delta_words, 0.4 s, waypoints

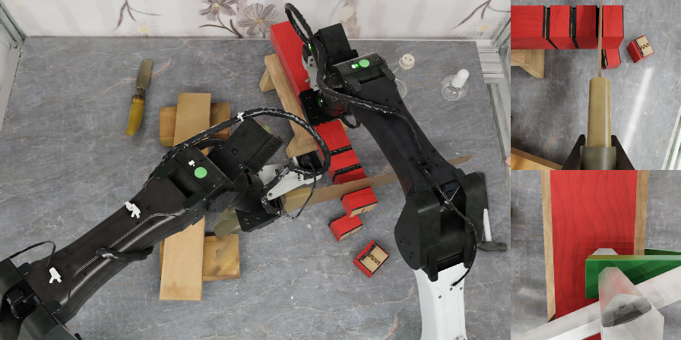R 121 834 488, -11 94 32, 95 0 32, 50. L 27 763 272, 46 87 15, 31 -1 -95, 24. Camera 958, -1 92 40, 100 1 0

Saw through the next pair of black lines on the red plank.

R right 1 down 7 tipnear 1 close 41 L left 128 down 2 near 60 tipnear 6 cw 1 tipleft 8 close 24
